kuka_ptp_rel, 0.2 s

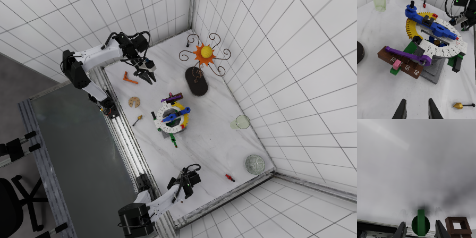R joints -6 89 46 -64 15 -38, 161 -366 28, -31 -23 -92, 58 -82 1, 34. L joints 13 93 77 -71 60 70, 323 227 208, 21 -83 -51, -90 -37 24, 25. Camera 297 -149 976, 8 16 -98, 89 -45 0

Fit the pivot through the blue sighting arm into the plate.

R: PTP_REL {A1 -0.19, A2 0.03, A3 0.01, A4 0.11, A5 0.04, A6 -0.18}
R: GRIP(33.3)
L: GRIP(24.4)
